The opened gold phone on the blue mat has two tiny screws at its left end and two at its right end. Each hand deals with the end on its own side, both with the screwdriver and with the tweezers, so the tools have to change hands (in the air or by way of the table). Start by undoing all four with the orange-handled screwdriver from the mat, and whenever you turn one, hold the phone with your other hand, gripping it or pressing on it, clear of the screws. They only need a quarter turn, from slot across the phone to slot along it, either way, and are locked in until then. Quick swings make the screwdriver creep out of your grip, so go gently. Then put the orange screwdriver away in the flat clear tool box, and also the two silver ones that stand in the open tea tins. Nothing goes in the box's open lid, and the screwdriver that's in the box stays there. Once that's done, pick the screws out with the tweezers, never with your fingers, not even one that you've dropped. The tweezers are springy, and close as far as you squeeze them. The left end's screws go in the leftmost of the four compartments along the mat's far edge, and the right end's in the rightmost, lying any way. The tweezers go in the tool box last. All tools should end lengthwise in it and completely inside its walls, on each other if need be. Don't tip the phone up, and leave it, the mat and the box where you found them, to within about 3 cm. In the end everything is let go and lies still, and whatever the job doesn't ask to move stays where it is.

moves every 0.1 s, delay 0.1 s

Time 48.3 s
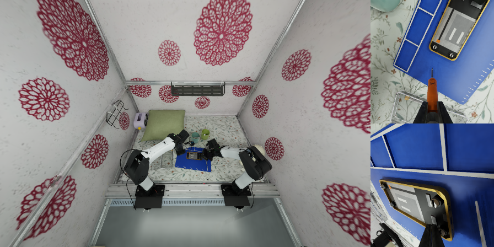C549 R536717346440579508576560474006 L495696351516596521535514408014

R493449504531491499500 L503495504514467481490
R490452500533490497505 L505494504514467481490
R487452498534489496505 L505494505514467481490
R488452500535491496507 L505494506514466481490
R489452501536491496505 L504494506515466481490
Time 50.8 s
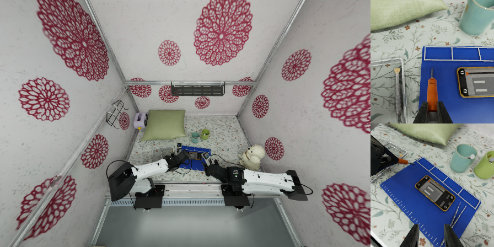C549 R535679325457558570582492557030 L491699347509572569599501486014

R490485501502500508500 L501498501
R493492500501500505500
R495496500500500503500
R497499500
hold
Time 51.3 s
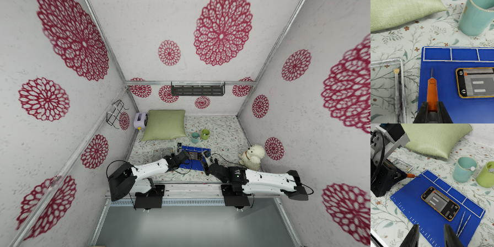C549 R532674325452551571582498557030 L492699347510571569599501486014

hold
hold
hold
hold
L501503499500501500508
L502505499
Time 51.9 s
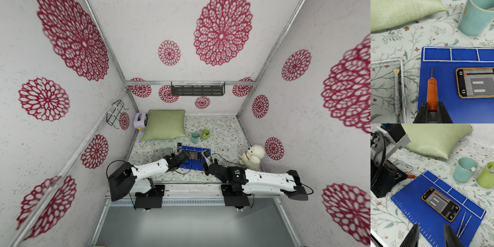C549 R531674326452551571582498557030 L492699347510571569599501486014

L503511498499501500500
L503517498497500501500
L502522495492500502500
L500523491488500502500
L500521488482500501500
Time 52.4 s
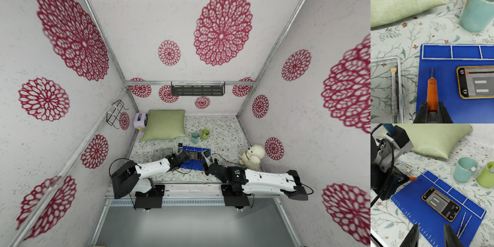C549 R531674326452551571582499557030 L493703347508574567599502485014

L500518486478500501500
L497523483473501503500
L494529477470501505500
L491535473467502506500
L490539469464502507500
